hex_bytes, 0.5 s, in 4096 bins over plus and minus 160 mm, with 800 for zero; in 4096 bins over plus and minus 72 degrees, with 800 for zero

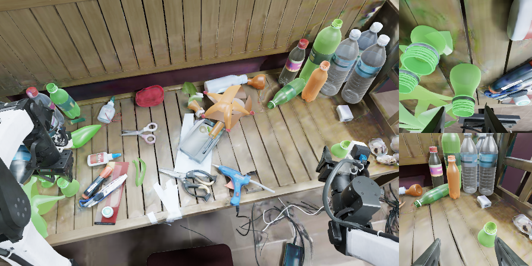R 387 671 318, 24 19 95, 97 -1 -24, 62. L -398 729 263, 1 96 -28, 100 -1 1, 44. Camera 797, 0 87 49, 100 0 0

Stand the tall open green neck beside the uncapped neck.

8008008008008008005227FF80480C801806807A26
